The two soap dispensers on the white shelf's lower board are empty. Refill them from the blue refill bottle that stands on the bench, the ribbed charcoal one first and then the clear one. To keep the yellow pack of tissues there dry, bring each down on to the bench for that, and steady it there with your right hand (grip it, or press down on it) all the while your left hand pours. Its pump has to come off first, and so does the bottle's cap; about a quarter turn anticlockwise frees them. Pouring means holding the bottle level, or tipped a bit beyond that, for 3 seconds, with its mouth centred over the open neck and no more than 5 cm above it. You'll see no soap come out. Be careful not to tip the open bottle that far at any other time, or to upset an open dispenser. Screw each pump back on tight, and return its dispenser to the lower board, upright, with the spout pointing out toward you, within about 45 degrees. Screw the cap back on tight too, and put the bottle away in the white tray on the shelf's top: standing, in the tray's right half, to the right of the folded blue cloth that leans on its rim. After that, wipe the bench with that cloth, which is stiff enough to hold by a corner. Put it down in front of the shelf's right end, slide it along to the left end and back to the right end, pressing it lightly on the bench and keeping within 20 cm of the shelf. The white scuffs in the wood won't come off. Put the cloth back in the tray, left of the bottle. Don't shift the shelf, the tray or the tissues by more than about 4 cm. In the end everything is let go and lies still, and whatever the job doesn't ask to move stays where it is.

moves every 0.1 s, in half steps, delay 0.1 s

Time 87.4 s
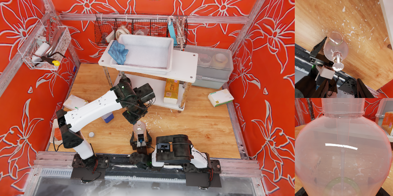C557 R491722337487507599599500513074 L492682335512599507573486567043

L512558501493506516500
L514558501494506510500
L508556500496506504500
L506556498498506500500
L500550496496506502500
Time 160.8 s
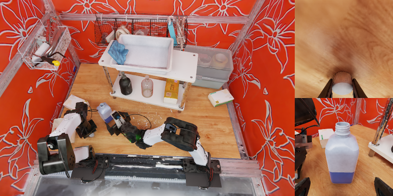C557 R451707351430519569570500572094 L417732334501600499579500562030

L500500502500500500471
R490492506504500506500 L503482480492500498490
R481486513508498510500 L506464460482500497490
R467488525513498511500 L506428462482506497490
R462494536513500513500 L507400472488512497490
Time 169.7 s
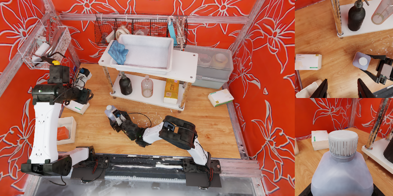C557 R454706356434517573573493568064 L432657358520580556592504461045

R622308491513534519490 L556372542563510481500
R624306489513534521490 L556372542561510479500
R626316486513534519490 L556382544553504470500
R630332488511534516490 L550388548544498462500
R624336495509532514490 L542398554530486449500
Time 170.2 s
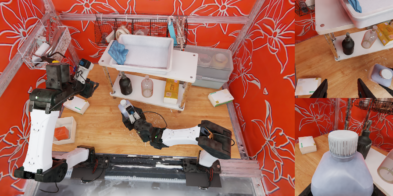C557 R477683351447515583583489555064 L443641363532559574589506456045

R618336497509532512490 L541406562517480439500
R606328503507532512490 L537418570505474428500
R595310510509532516490 L535426577494470420500
R583290516509530520490 L532436581490468418494
R585282522509532522490 L534440581486468421494
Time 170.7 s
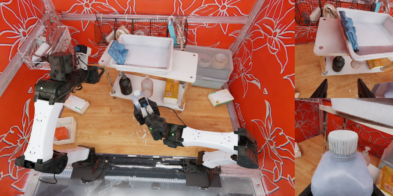C557 R495661350461515591590484542064 L450632375539548579592476469044

R587284524509532520490 L527438563495476436495
R593288526509534518490 L522440551502482450500
R591300524509532520490 L513450531507488468500
R583312524509530518490 L509458520511494477500
R573338519507526520490 L507460512513498485500
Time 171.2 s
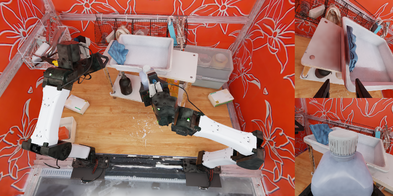C557 R505625355474510596596488527064 L454629385541545579584448486039

R567354515507522520490 L504462508514498489500
R558384507509516522490 L504464508514498491500
R552402504509514526490 L502464508514498491500
R546428498509510524490 L502466508514500493500
R540438496509508522490 L500472506512500495500
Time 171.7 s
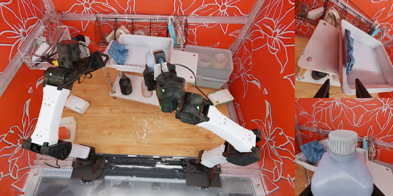C557 R509607358482508598598490519064 L454627386542542580582445486039

R540444494509508522490 L500480502508500498500
R540442494509508524490 L500490500
R540440494509508524490 L498496498
R540440494509508526490
R536444494509506524490
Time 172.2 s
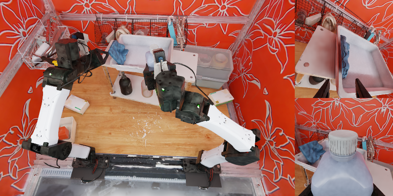C557 R511605358483507598598491517064 L455624387542538582581444484039

R528460495507504520490 L500502496
R518472495505502514490 L500502496
R512480495504500510490 L498502496
R508486496502500508490
R504494498
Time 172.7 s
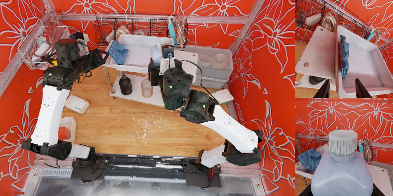C557 R514600358485503599599498515064 L454623387542538582581444484039

L500504500
R494504500 L500506500
R494504500 L500506500
R494504500 L500506500
R494504500 L500506500
R494504500 L500504502
R494504500 L500504502
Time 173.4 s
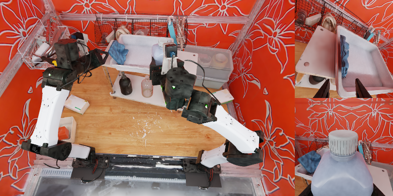C557 R515599358486502599599500514064 L454623387542538582581444484039

R494504500
R494506500
R494506502
R496506502
R494506502
R496506500
R487504517500494498490
R479502531500490498490
R479500565500494498490
R482498589500500500490
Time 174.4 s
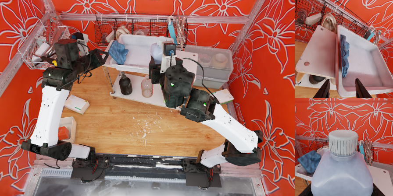C557 R514600361485503599599500515064 L454624387542538582581444484039

R486498601500502500490
R489500603502502500490
R490492599504502502490
R492484596506502504490
R494476584510504510490
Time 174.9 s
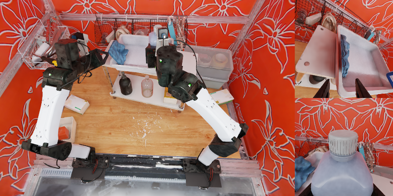C557 R512603383490505599599498510064 L454624387542538582581444484039

R499476572515504511490
R500496546515502511490
R503508528515502511490
R503532512512500509490
R508542498510500506490
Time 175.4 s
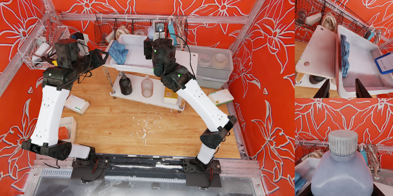C557 R510609397493505600600499507064 L454624387542538582582444484039

R517528487512500507490
R523506483515500511490
R523494483512502509490
R518506489506502504490
R514504493
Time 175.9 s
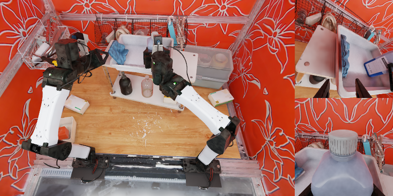C557 R510621396492504600600499508064 L454624387542538582582444484039

R514504493
R512504495
R512504495
R512504495
R512504495
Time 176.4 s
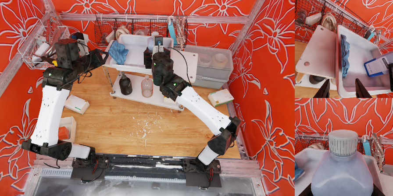C557 R510620396492503600600501508064 L454624387542538582582444484039

R510504496
R508504498
R506504500
R506504500
R506504500
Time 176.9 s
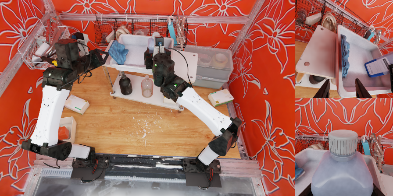C557 R511620396492502600600501508064 L454624387542538582582444484039

R504504500
R502504502
R502504502
R502504502
R502504500
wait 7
R498504500
R498504502
R498504502500498498531
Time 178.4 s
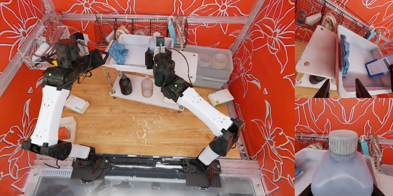C557 R512621395493502600600500507064 L454624387542538582582444484039

R498502500500498498531
R498504500500498498527
R494502500
R492502500
R492502500
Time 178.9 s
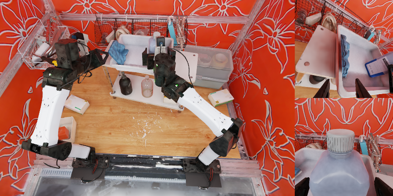C557 R513621396494503600600499506094 L454624387542538582582444484039

R492502500
R499500486498502500500 L502498508502498500500
R507502472498506498500 L505496516504496500500
R514496445496506498500 L517500525
R514488419496506498500 L525504533504500498500
R524492409492504498500 L526508535
R536504410488504499500 L522510535
R559534419478506499500 L519510533
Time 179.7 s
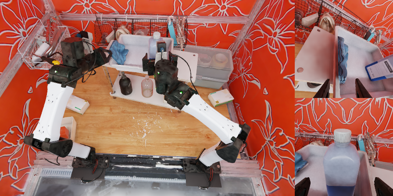C557 R514618383493504600600498507094 L458625391543538582582445483039

R571558425472506497500 L517512533
R593578430464508496500 L518514535
R609588431460508496500 L516516535498498498500
R619592435458508496500 L515514527
R623596437456506498500 L513512521
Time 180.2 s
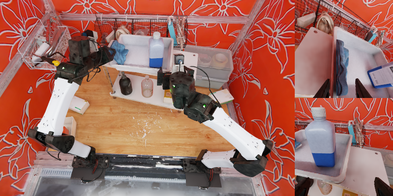C557 R534626366496520598600499504094 L461629398543539582582446483039

R617598439456504498500 L508500510
R609598437456498498500 L504492504
R597592440458496498500 L502494504
R590586444460494498500 L502496502
R576576451464492498500
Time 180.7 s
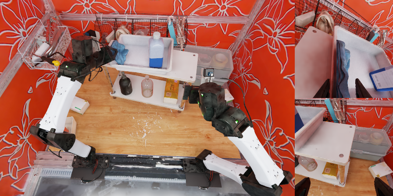C557 R558638356501538593600501499094 L462629399543538582582446483039

R566572457466490498500
R550560462470488499500
R539558470472486499500
R535550474476488499500
R537544476480494501500
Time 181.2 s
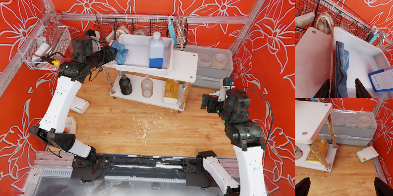C557 R579648347509551585600500490094 L462629399542537582582445483039

R533532483486498501500
R528524489490502502500
R510516494492498502500
R498512498494496502500
R492510500494494502500
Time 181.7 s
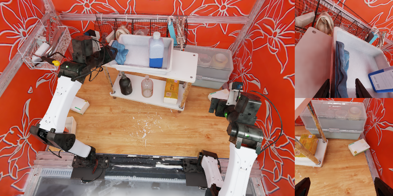C557 R586651344514555582599499484094 L462629399542537582581444483039

R492508500496496502500
R494508500496496502500
R494508500496496502500
R496508502
R498506502
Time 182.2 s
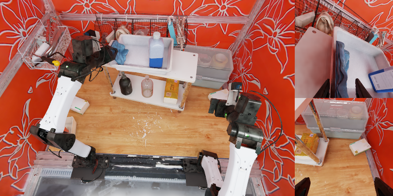C557 R585651344512556582599499486094 L462629399542538582581444483039

R498504502
R500504502
hold
hold
hold
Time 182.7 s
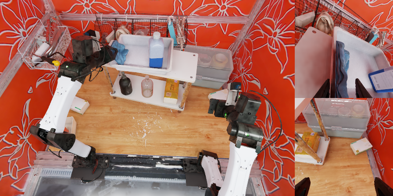C557 R585652344511557582599499487094 L462629399542538582581444483039

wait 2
L500500500498500500461
L500500500498500500461
L500500500498500500484
L500500500498500500486
L500500500500500500486
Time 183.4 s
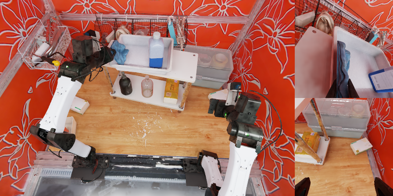C557 R585652344511557582599499487094 L462629399542538582582444484014

L500500500500500500486
L508484494493504476490
L518470489486506455490
L515440485485506429490
L509416484486504413490
L501404478488502402490
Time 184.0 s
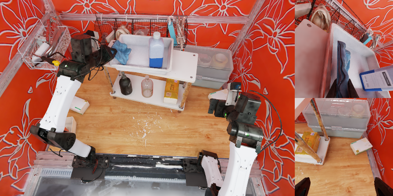C557 R585652344511557582599499487094 L464627399550535579569429489014

L497394466489502396490
L491416442486500409490
L485442425483500423490
L479472393482500449490
L474496373479502471490
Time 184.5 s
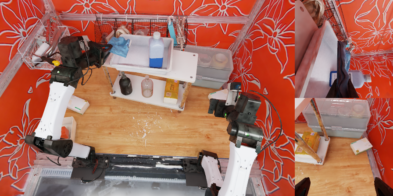C557 R585652344511557582599499487094 L461618390559517579522403504014

L469496351483500487490
L465498341486500497490
L472510355490496502490
L476522375490492504490
L500542408490494504490
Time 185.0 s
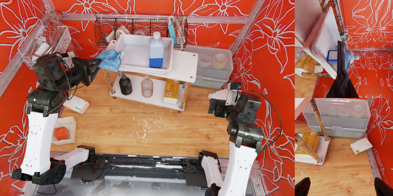C557 R585652344511557582599499487094 L456614363559517579518402507014

L519556433490496504490
L550574456490504502490
L569584473490510500490
L585592482490514498490
L593588486494514496490
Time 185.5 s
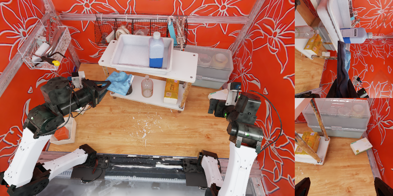C557 R585652344511557582599499487094 L467627346568525569524404512014

L599584484496516494490
L603582483496518492490
L605578485496518490490
L612580487495518488490
L614580491497518488490
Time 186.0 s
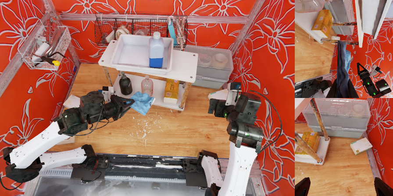C557 R585652344511557582599499487094 L489652340578536552532407516014

L614578493497518486490
L612572503501514484490
L612570507501512480490
L611568515503508478490
L609572523505506478490
